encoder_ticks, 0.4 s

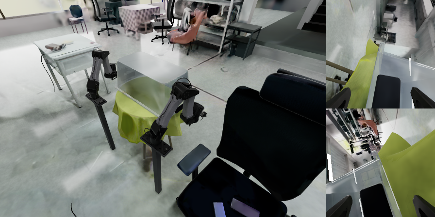R joints -16 125 37 64 -56 85, 417 -322 23, 73 65 -22, -33 6 -94, 91. L joints 30 137 52 69 70 -83, 441 427 22, 75 -66 -10, 16 3 99, 91. Camera -433 -795 820, 57 50 -65, 66 -75 0
1866,3465,2466,2779,1414,3012,91,2394,3603,2645,2837,2849,1108,91

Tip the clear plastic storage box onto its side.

1868,3474,2468,2807,1427,3015,92,2392,3599,2646,2846,2846,1110,92
